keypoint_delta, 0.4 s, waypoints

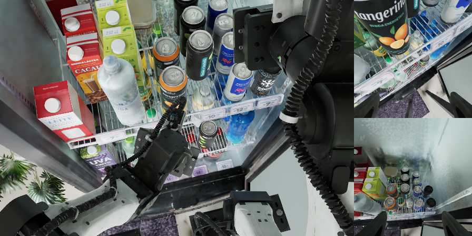R 120 360 290, -10 54 84, 99 -5 16, 74. L -10 751 235, 24 71 66, 94 1 -35, 94. Camera 1210, 0 93 36, 100 0 0

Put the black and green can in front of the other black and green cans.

R500502502496500499505501500 L546660500505504486522481519
